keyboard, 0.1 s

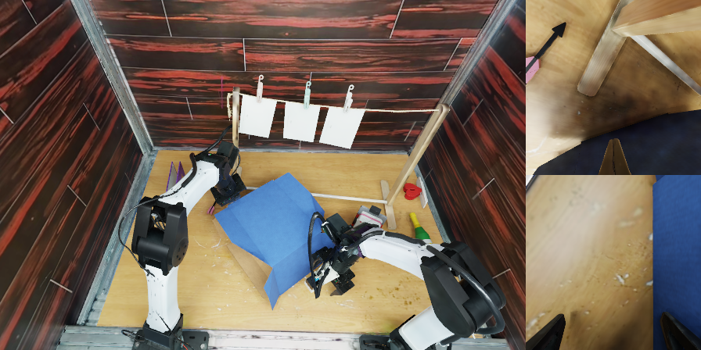R 183 865 280, -33 93 -17, -54 -4 84, 91. L -94 788 529, 19 96 20, 86 -26 43, 0. Camera 893, 0 78 63, 100 0 0

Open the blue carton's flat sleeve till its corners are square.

R> d3 r3 w2 i2 e1 j1 L> d3 r3 s3
